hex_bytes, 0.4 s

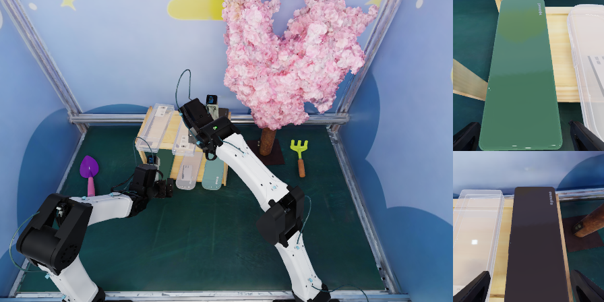R -40 629 586, 6 67 74, 100 0 -9, 87. L -249 847 532, 6 67 74, 100 -1 -7, 92. Camera 890, 1 78 63, 100 -1 0

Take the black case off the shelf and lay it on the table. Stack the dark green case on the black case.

7DE81A8367E97EF7EB10182A7FA87C8107E980B000
